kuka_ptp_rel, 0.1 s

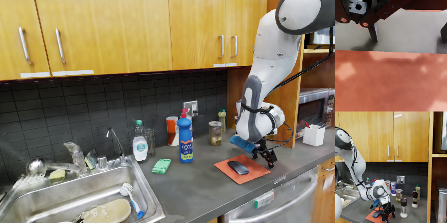R joints 46 32 -47 -141 9 160 93, 457 -102 2, -5 -33 -94, -99 14 1, 87. Camera -21 575 441, 90 -38 -21, -40 -91 -8

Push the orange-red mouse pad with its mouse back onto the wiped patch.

PTP_REL {A1 0.78, A2 0.48, A3 0.10, A4 0.50, A5 0.21, A6 -0.72, A7 0.74}
GRIP(86.6)
